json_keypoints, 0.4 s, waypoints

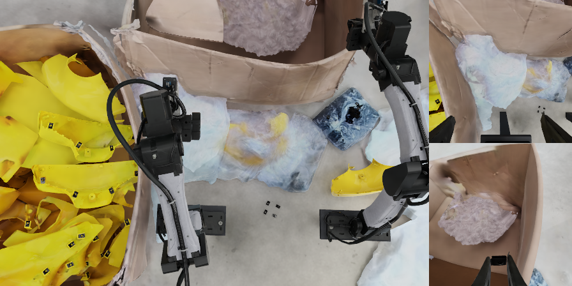R 568 -174 571, 80 17 -57, 19 -98 -4, 16. L 268 305 617, 48 -1 -88, 0 -100 1, 92. Camera 58 195 1504, 17 1 -99, 3 -100 0
{"right": {"points": [472.0, -195.1, 639.6, 564.7, -156.4, 571.5, 571.5, -192.1, 570.1]}, "left": {"points": [210.8, 306.6, 722.6, 267.8, 249.2, 617.9, 267.9, 361.0, 616.3]}}

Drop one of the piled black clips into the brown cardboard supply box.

{"right": {"points": [496.2, -177.8, 629.1, 588.2, -138.6, 560.9, 595.4, -169.6, 560.3]}, "left": {"points": [210.7, 306.7, 722.7, 267.9, 249.3, 618.1, 268.0, 361.1, 616.5]}}
